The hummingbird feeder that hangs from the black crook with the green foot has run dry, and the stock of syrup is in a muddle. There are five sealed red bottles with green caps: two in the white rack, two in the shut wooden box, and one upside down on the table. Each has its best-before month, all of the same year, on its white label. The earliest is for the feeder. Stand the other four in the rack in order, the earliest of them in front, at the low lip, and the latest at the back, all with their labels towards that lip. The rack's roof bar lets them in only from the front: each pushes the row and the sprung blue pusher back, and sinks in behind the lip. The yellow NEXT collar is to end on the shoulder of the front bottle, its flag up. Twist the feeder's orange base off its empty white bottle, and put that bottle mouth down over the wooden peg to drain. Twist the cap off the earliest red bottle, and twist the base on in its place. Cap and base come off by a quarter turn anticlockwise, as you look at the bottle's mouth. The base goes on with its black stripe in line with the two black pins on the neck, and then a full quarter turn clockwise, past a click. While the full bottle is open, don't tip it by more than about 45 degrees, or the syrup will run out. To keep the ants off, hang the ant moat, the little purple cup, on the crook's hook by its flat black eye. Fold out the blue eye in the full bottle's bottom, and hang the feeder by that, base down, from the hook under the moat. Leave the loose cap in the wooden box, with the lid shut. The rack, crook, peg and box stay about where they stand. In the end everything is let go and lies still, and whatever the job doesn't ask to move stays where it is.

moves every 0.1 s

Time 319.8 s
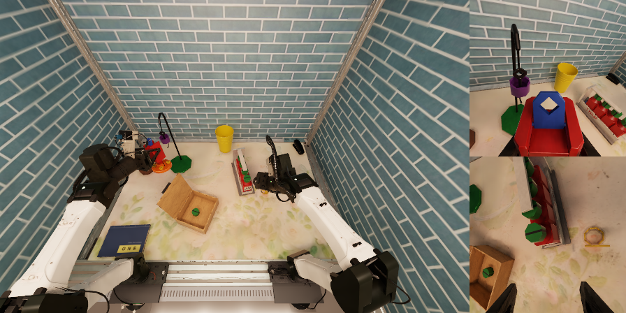C551 R527655341468580551593537500066 L419618358539526588592481466046

R515509509516504488500 L487519510505496509490
R516510510517504488500 L489522513505496509490
R518515507517504487500 L490531515504496509490
R515510507514504489500 L493524513504497508490
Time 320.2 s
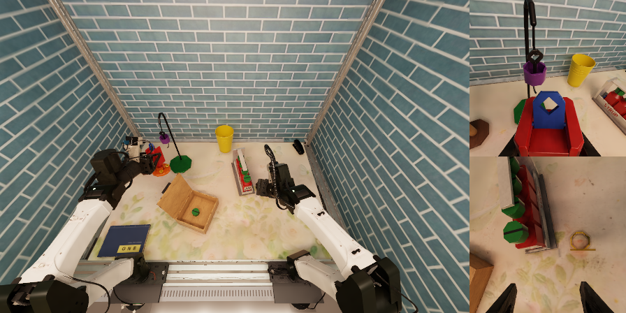C551 R531663340479577559597525502066 L414631361529532590596488473046

R515509509516504489500 L494523513505498507490
R516510510517505488500 L496520514506498508490
R518517507518505486500 L498526516506499508490
R515508508515505489500 L500517512506500506490
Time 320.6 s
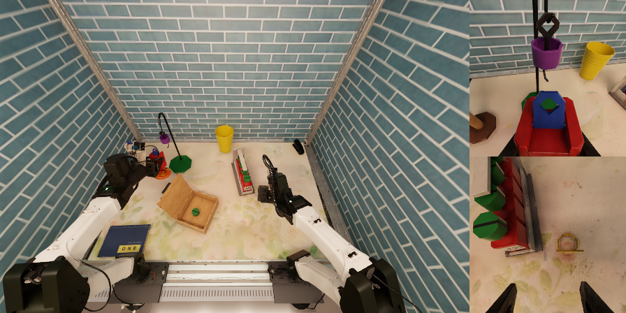C551 R534670340486574566599515503066 L412641364523536591597494478046

R515509508514505490500 L500515512506500505490
R515511507514505490500 L501510512507500505490
R516519503513504490500 L502510514507500505490
R514515502511504491500 L502510511505501504490
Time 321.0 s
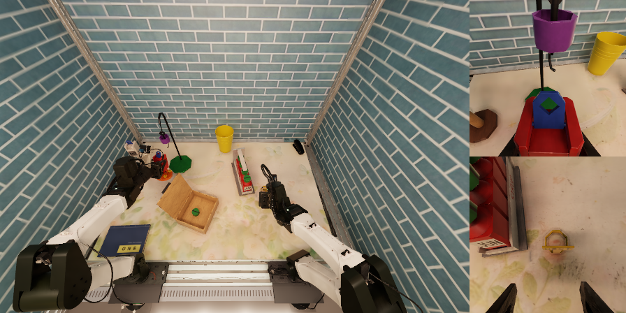C551 R538679339494571570600505503066 L411649368519538591598498480046

R509500507510504494500 L504500513506501502490
R505490510510503497500 L506489515507502501490
R504490509508503498500 L509484516508503500490
R504493506506503498500 L509480516508503499490
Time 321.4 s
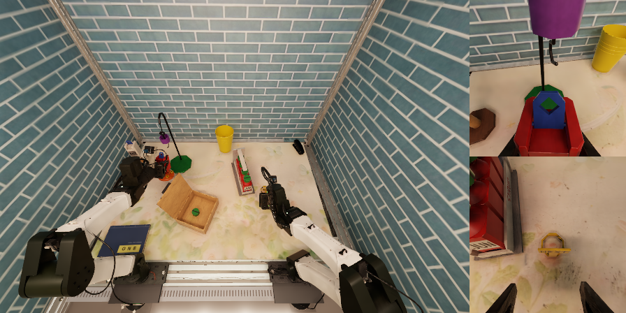C551 R539680339496567574600501504066 L412654371518540590598499481046

R505495504505504498500 L507476513509503499490
R505496503504504499500 L506478511508503499490
R504498502503503499500 L507482511507503499490
R503499501 L508487511505503499490
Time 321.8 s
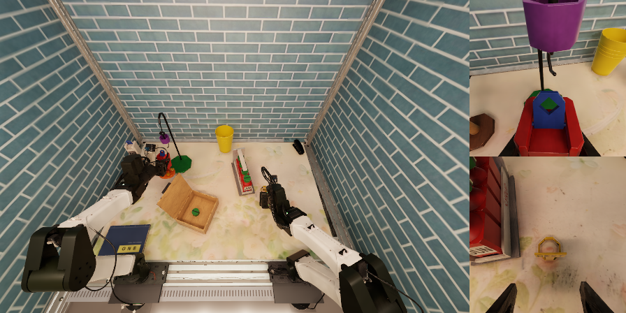C551 R540679340499565576600500501066 L413653373518539590598499481046

L509488511505503499490
L508488510505503499490
L507485509506503499490
L505483507506503499490
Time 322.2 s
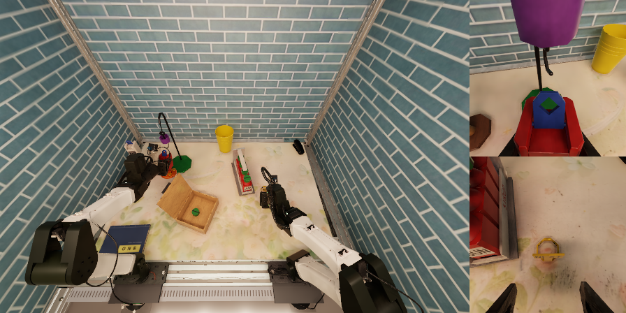C551 R541679341500564576600499501066 L414655375518540590598499481046

L505482506507503499490
L505481506507503498490
L505482505507503498490
L505482505507503499490
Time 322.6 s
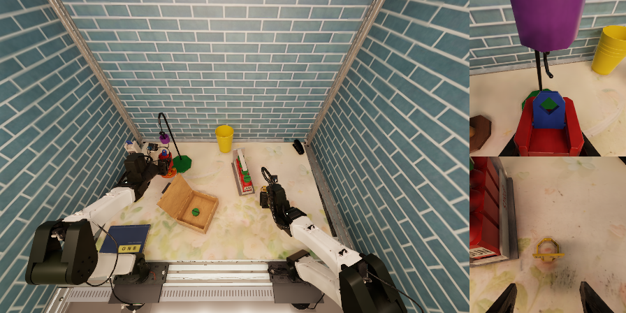C551 R541679341500564577600499500066 L414654375518539590598500481046

L504484505506502499490
L504488503505502499490
L504493501503502499490
L503498500
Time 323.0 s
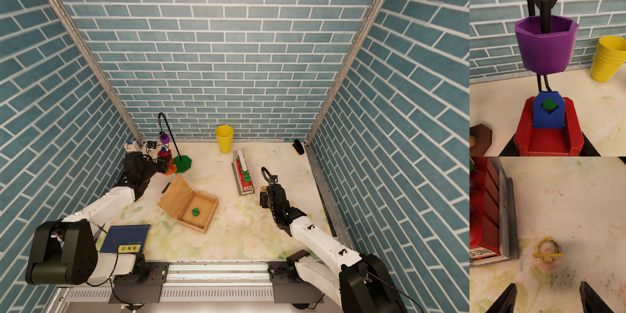C551 R541679341500564577600499500066 L414650377519534592598500480046

L502500499
L501501499
hold
hold
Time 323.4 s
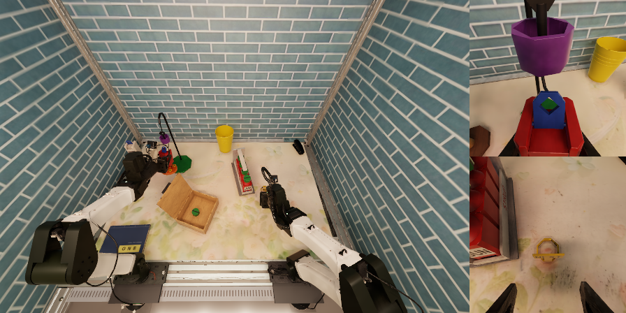C551 R541679341500564576600500501066 L415650377520534592598500479046

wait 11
R501506507 L501502502
R502512515 L501502505
R502518522501499500500 L502502508
R502518527503499500500 L502503511
R500513529505498501500 L502504512
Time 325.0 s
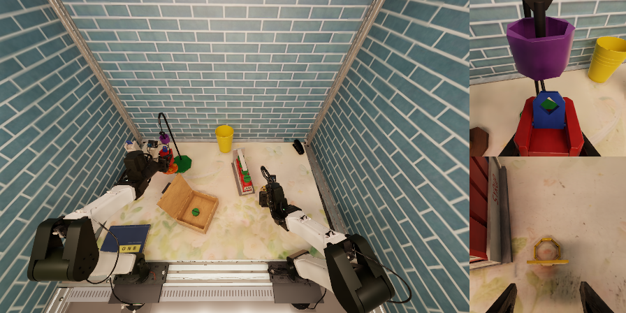C551 R541685344500567574600499500066 L415650378521535592598499478046

R499510531506497501500 L502503512
R498503525506497501500 L501501510
R498496519507498501500 L500498507
R497489514507498501500 L499498505
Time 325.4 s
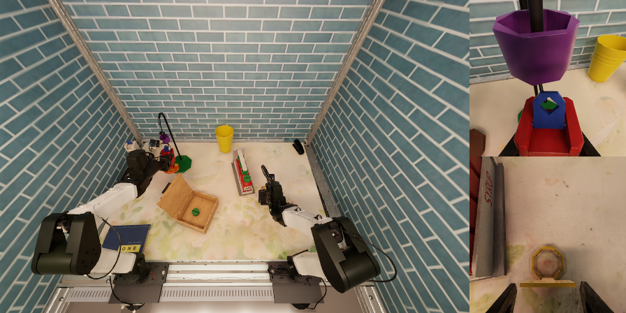C551 R541690349498566575600500502066 L416652380521536591597499478046

R499490511506499500500 L499498505
R500494509504499500500 L499501506
R501495508503500500500 L499505508
R501497506 L497507509
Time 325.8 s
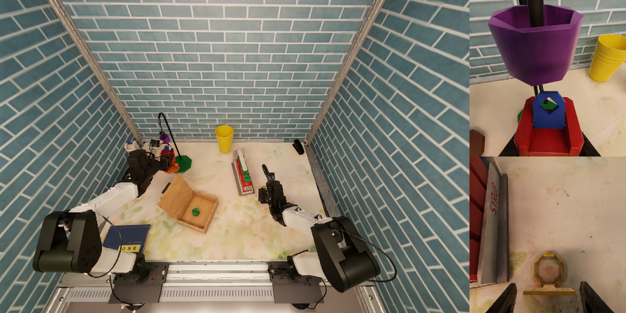C551 R541688351497564577600501503066 L416653381521536591597499478046

R500498504 L496508509503498500490
R500498503 L496506510506498499490
R500498503 L496506511509498498490
R500498503500500500472 L496507510511499498490
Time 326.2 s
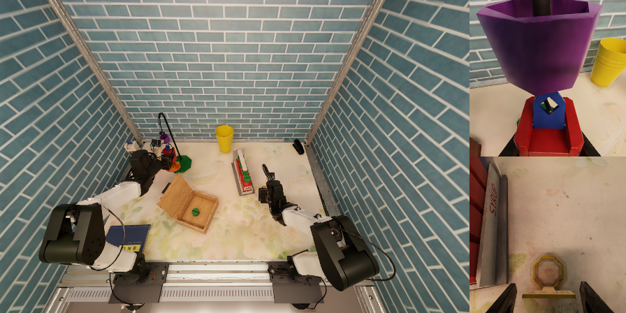C551 R541688351497563577600501503066 L416654384521532592598499478046

R500499502500500500472 L496511509511499498490
R500500500500500500485 L497508505509499498490
L499504505510499498490
L499502504511499498490
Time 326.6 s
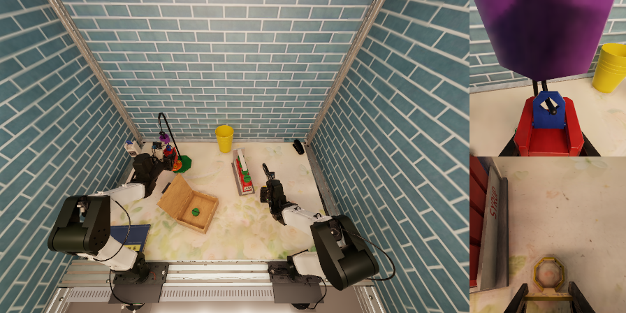C551 R541688352497563578600501503043 L416656387521523595598499479046

L498504504510499498490
R500501499500500500506 L497508503510499498490
L497508502511499498490
L498507500509499498490
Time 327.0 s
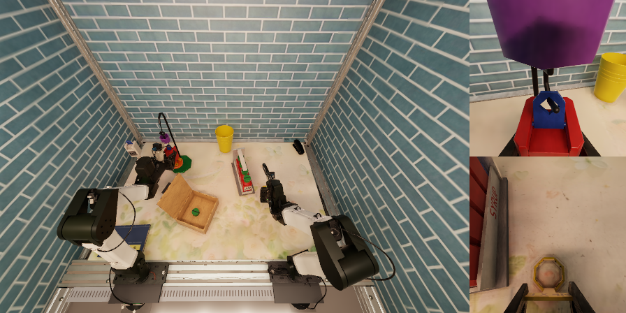C551 R541688352497563578600501503043 L416657389521514597598499479046

L498507497505499499490
L497507496
L497507496
L497508496
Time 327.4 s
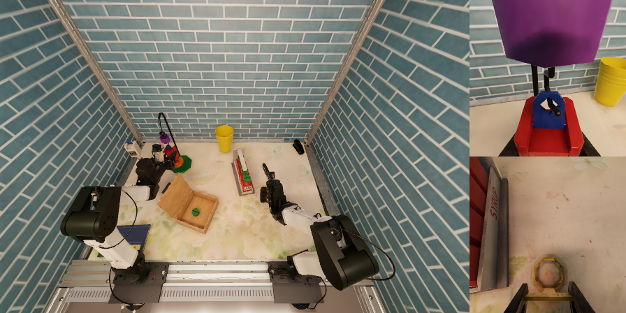C551 R541688352497563578600501503043 L416657389521508597598499479046

R501501498 L497509496
R501501498 L497508497
R501502498 L498507498
R500501498 L499507499
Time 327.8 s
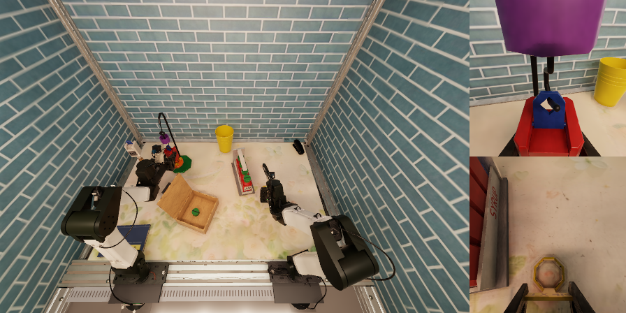C551 R541688352497563578600501503043 L416657388521507597598500479046

L499507499
L499506499
L500506499
L500506499
L500506499
L500506499
L500506499
L500506499
L500506499
L500506499
L500506499
L500506499
L500506500
L500506500
L500505500
L500505500
L500505500
L500505499
L500505500
L500505500
L500505500
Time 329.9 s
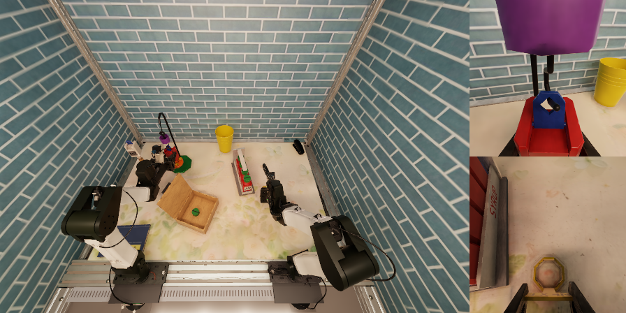C551 R541688351497563578600501503043 L416657388521507597598500479046

R499486499499500499500 L500505500498500500525
R497471497498499499500 L500505500498500500525
R497465486500498498500 L500501500500500500516
R495465476503498498500 L500487502505500500500
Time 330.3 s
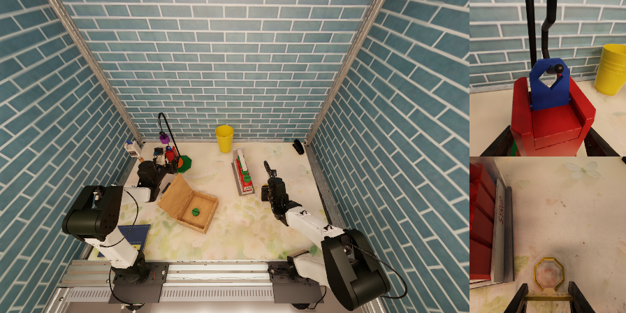C551 R541679350497561579600500503043 L416664387521516596598498479070

R496483473501498497500 L500480503508500500500
R493489472502497497500 L500479503508500500500
R491489473503497497500 L500480503508500500500
R488481475505497498500 L500483502507500500500
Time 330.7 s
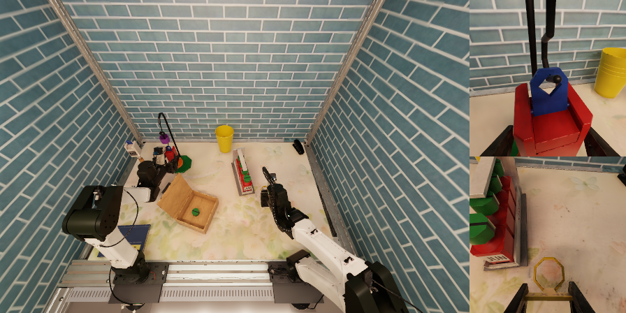C551 R537671341493556583600498509043 L416662388521512597598498479070

R485471484508498500500 L500486502505500500500
R483470491509498501500 L500491501503500500500
R479468495509498501500 L500494501
R484470499508499502500 L500495501
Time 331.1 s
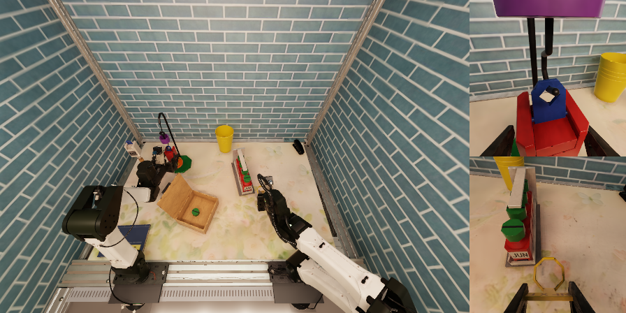C551 R532665336489550586599497514043 L416660388521510597598499479070

R481463507510499504500 L500496501
R479461513511499505500 L500496501
R472457516512498505500 L500497500
R475462515510498505500
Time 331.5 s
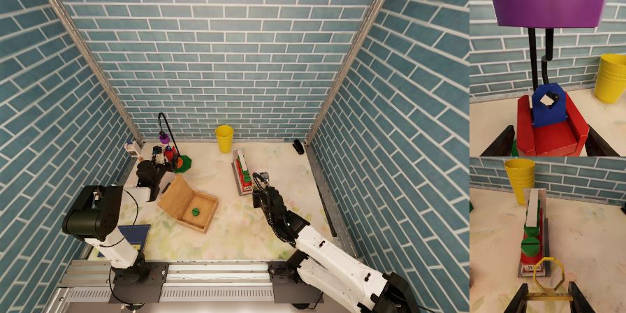C551 R525656338485542589598497517043 L416659388521509597598499479070

R474464518511497506500
R474468521511496507500
R472471522511495507500
R475473517510495506500
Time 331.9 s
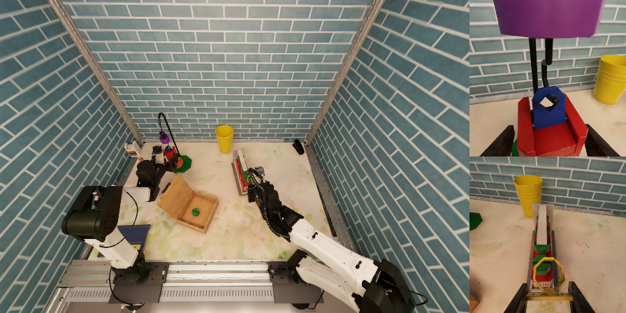C551 R519652343483537591598499519043 L416658388521508597598499479070

R482481513508496505500
R488488509506497504500 L500502500
R492496508504498503500 L500502500
R494500507502499502500
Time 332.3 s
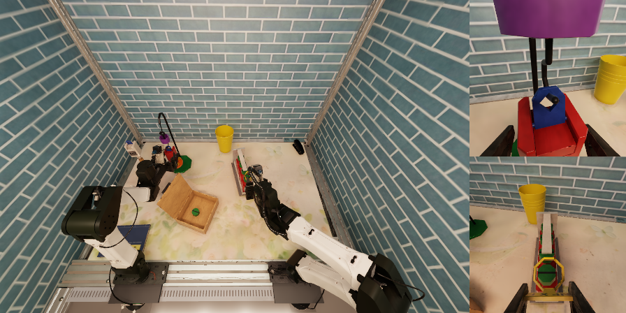C551 R517650345481532593598500520043 L416658388521509597598499479070

R496505506
R496508505
R497509505500499501500
R497508505
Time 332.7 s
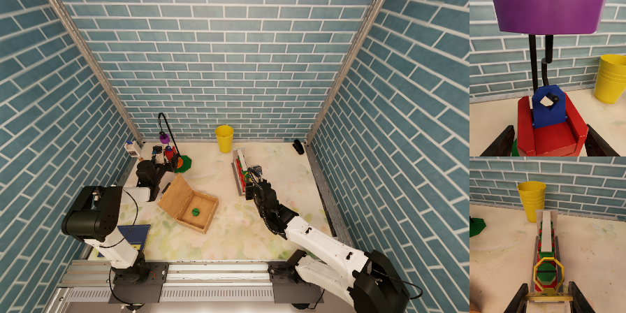C551 R517653345481533592598500520043 L416659388521509597598499479070

R497505505
R497503504
R496501504
R495500504
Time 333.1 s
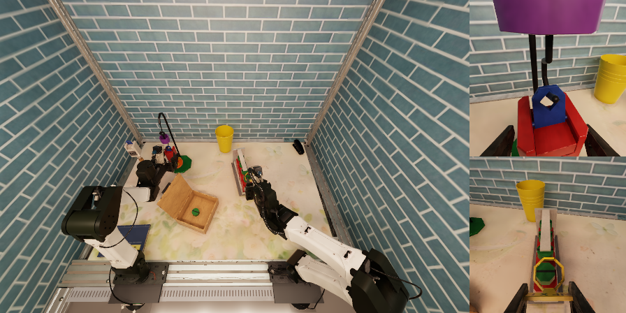C551 R518654346481533592598501520043 L416659388521509597598499479070

R495500503
R496500503
R496500503
R497500503
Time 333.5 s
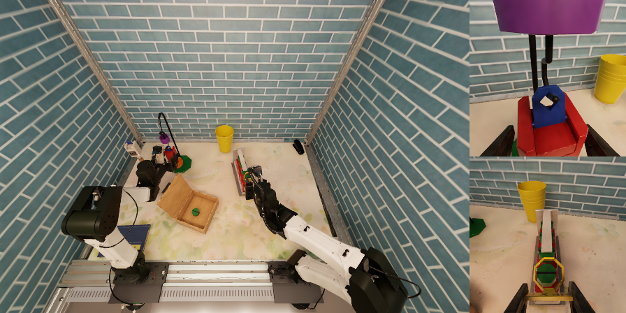C551 R517654346480533592598501521043 L416659388521509597598499479070

R498500502
hold
hold
hold
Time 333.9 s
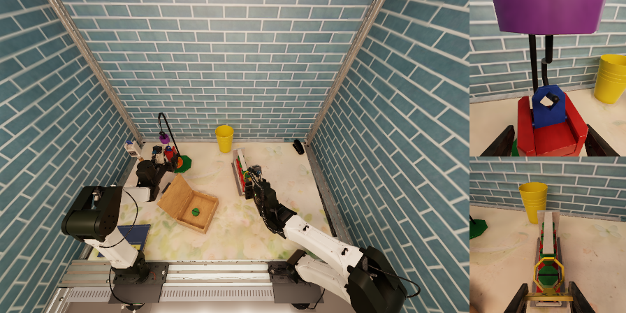C551 R516653347479532592598502521043 L416659388521509597598499479070

hold
hold
R500504500 L497499485
R500506500 L495498471501501500500
R499508500 L493499461
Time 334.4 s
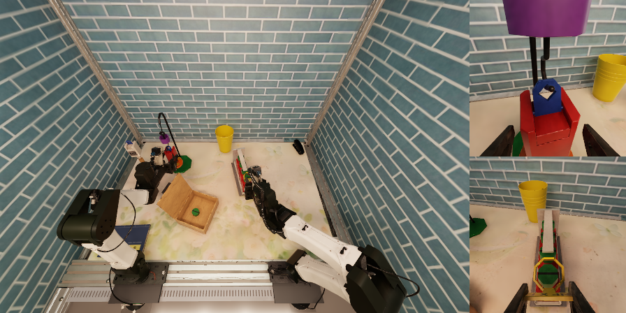C551 R517655347479533592598501521043 L415658383521509597598499479070

R499508500 L488503458497502498500
R499507501 L486508459493504495500
R499505501500500501500 L489512467492505495500
R498505501 L487515470486508490500
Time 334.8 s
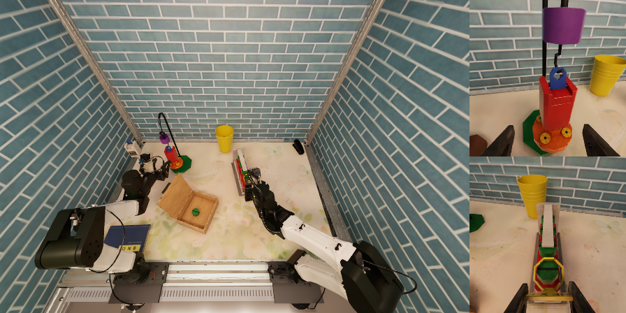C551 R516658347480534592598501521043 L410655373522509597598496478070

R498506501500499502500 L485519471481511487500
R499505501 L483518468478513484500
R499503501 L488516467477515482500
L498516466477517482500
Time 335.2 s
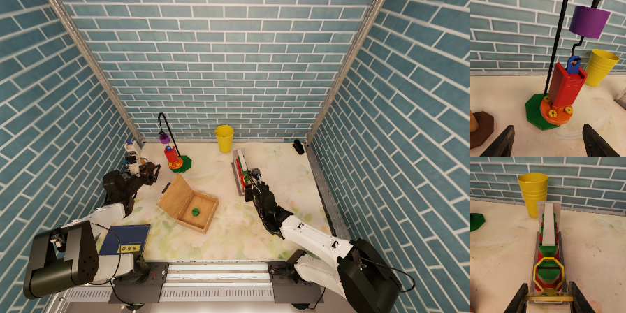C551 R516660347479534592598502522043 L400655365530520593595481474070

L502517464477517482500
L507518461476517481460
L510518459476516481460
R499500503499500500500 L513517458477516480460
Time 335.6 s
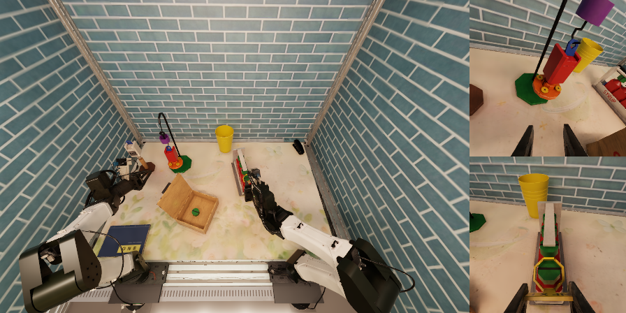C551 R516660347478533592597502522043 L398657355543532584587461470025

R499500505497500500500 L516516457477516480476
R498500508496500499500 L519515457477515479487
R497500509495500499500 L522514456477515478500
R498500507495500499500 L526514456477514478500
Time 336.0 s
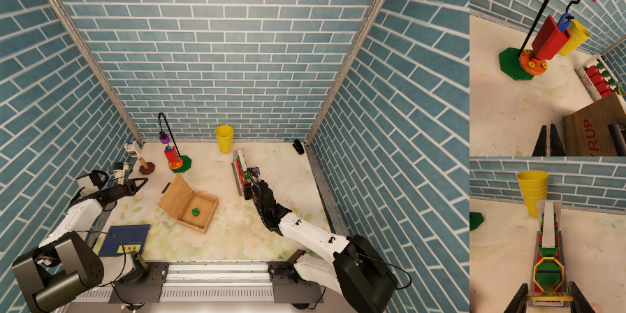C551 R516661349479536591597502522043 L400659345557540572577443471004

R498498503497500500500 L528514455477514477500
R498496504493500499500 L532510455478513477500
R497496506489500498500 L534506456479513477500
R497496507486500498500 L540505457481512479500
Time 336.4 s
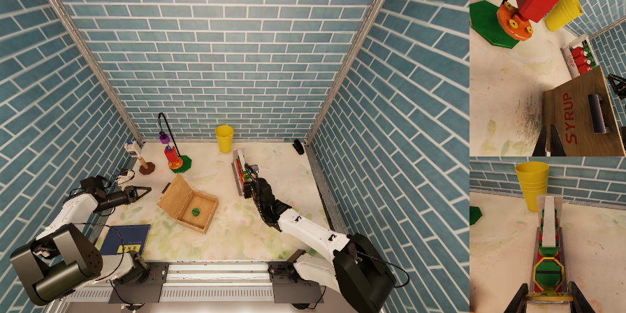C551 R516661350479543588597501523043 L407662334570543556564427476004

R498499505485500498500 L543504459482511480500
R499499504487500499500 L543504462484509482500
R499500504486501498500 L543501470488506485500
R499501504485501498500 L540497477492503488500
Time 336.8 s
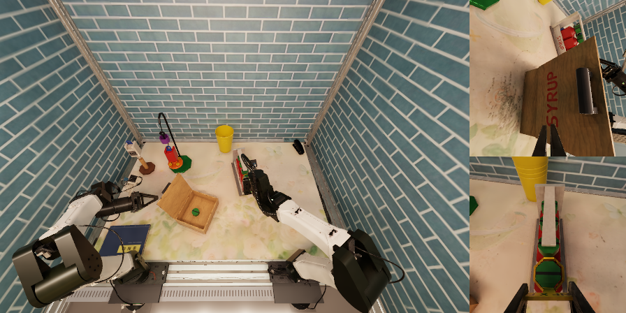C551 R515661352480555581597501522043 L418664326579543545555419481004

R499506502487501498500 L526494487496500491500
R499509500490500499500 L512495494496499492500
R498514498494500500500 L515500495495498493500
R497514497496500500500 L526502491494498495500
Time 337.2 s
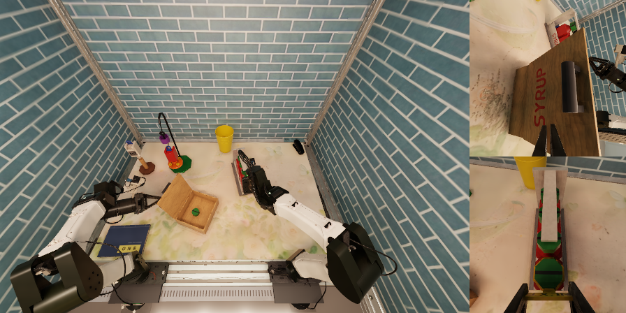C551 R515665352482563576597502522043 L423662324579542545554418481004

R497509498 L532500488497498501500
R498506498 L530499489499496508500
R500503499 L524502493499494511500
R500503498 L522508494498493513500
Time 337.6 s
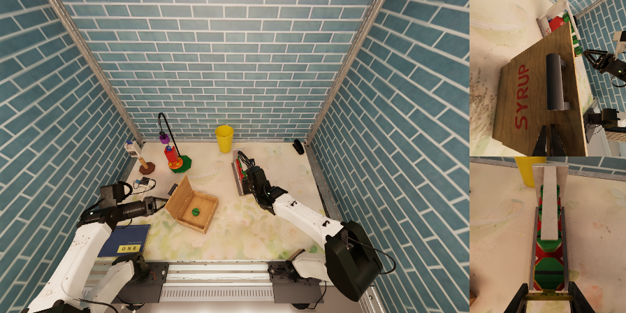C551 R515666352482563576598502522043 L434658319575546547562426474004

R500503498 L520513495497493514500
R500503498 L519517496498492516500
R500503498 L517520497499491517500
R500503498 L515522498501490518500
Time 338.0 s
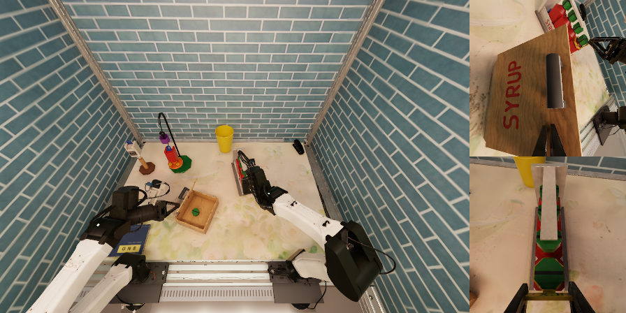C551 R515666352482563576598503521043 L444659315568556548572438470004

R500503498 L513527500501490520500
R500502498 L512531502501490521500
R500502498 L510533503502490522500
R500502498 L508533504504490522500
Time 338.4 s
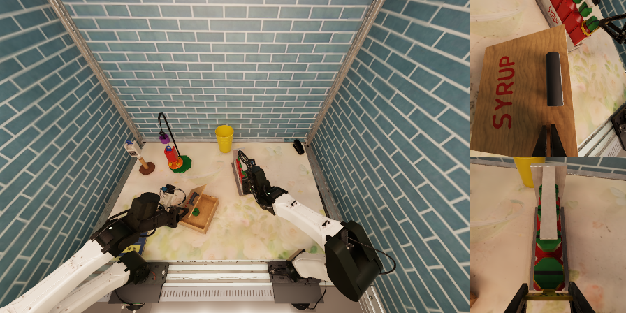C551 R515666352482563576598503521043 L452664312557565550582454467004

R500502499 L506533504506490521500
R500502499 L505532504508491521500
R500502499 L503533504508491521500
R500502499 L502533504509492521500
